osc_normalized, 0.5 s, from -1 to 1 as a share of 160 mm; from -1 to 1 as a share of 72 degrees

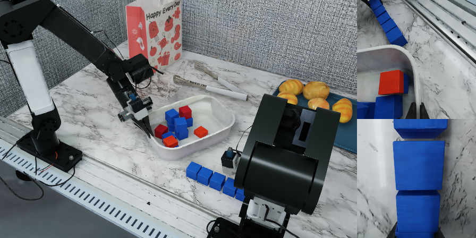R 132 -262 21, 0 21 -98, 100 -1 0, 30. L 158 64 64, -25 -74 -63, -83 50 -26, 6. Camera -366 -326 658, 67 38 -64, 49 -87 0

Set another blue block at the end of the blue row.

[0.002, -0.001, 0.003, 0.002, -0.003, 0.006, 0.08, 0.001, -0.002, 0.005, -0.003, -0.003, 0.000, 0.47]
